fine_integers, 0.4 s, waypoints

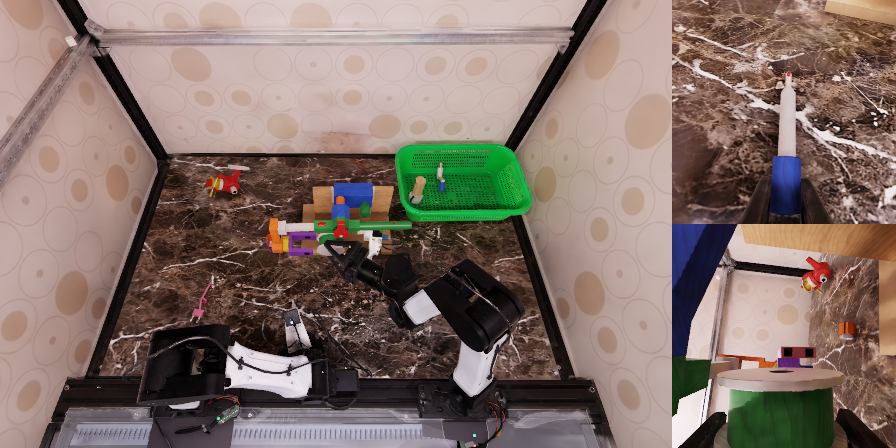R 318 -3 137, 53 85 -1, 7 -6 -100, 70. L 141 75 36, 75 18 -64, 26 -97 3, 17. Camera -89 -15 912, 53 0 -85, 0 -100 0
31769,-295,13666,-15584,3779,-5082,6952,14100,7505,3596,-27429,-3842,-12975,1715

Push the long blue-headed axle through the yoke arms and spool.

31862,-153,12319,-15936,3942,-5031,2880,14671,5712,7261,-29603,-5129,-14213,0
